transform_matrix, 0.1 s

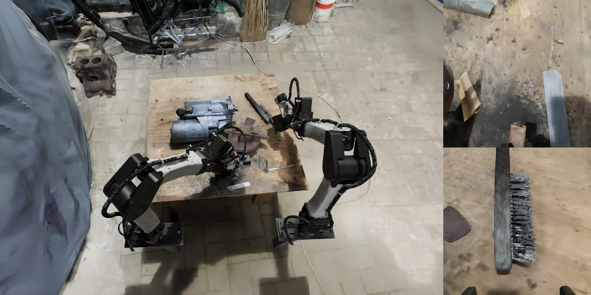R 458 -232 66, 66 30 -69, 40 -92 -1, 57. L 209 -23 47, 6 -55 -83, -99 -12 1, 10. Camera -142 49 900, 48 -3 -87, -4 -100 1
right matrix: 0.638 0.401 0.657 0.458 0.269 -0.916 0.297 -0.232 0.721 -0.013 -0.692 0.066; gripper: 0.057
left matrix: 0.102 -0.993 0.057 0.209 -0.824 -0.117 -0.554 -0.023 0.557 0.010 -0.831 0.047; gripper: 0.010

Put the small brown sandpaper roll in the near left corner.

right matrix: 0.630 0.411 0.659 0.460 0.276 -0.912 0.304 -0.231 0.726 -0.010 -0.687 0.070; gripper: 0.058
left matrix: 0.086 -0.995 0.050 0.208 -0.814 -0.099 -0.572 -0.022 0.574 0.009 -0.819 0.061; gripper: 0.000
